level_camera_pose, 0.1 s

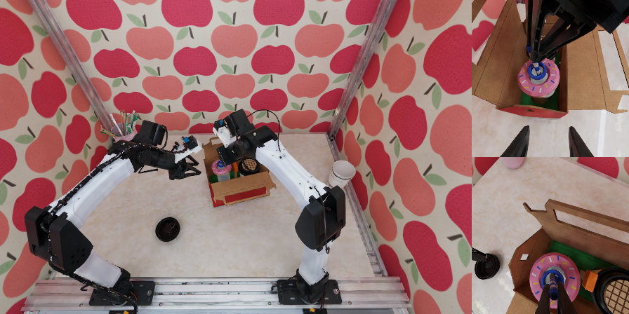R -58 610 517, -48 78 39, 77 18 61, 6. L -148 611 471, 74 64 22, 29 0 -96, 37. Camera 861, -1 76 65, 100 2 0
R486653379452578539577518561006 L463653368574564522529500404037

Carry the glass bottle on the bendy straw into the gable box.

R485651380448573544577518561000 L463653368574564522528500404036
